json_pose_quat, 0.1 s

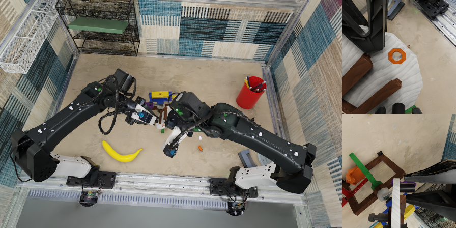R 154 -14 289, 35 55 -76, 11 78 62, 7. L 183 44 247, -10 -79 -61, -81 42 -41, 23. Camera -184 -28 946, 49 1 -87, 6 -100 2
{"right": {"position": [0.154, -0.014, 0.289], "rotation": [0.150, 0.111, 0.931, 0.314], "gripper": 0.007}, "left": {"position": [0.183, 0.044, 0.247], "rotation": [0.240, 0.389, -0.808, 0.371], "gripper": 0.023}}

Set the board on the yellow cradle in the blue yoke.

{"right": {"gripper": 0.000}, "left": {"gripper": 0.024}}
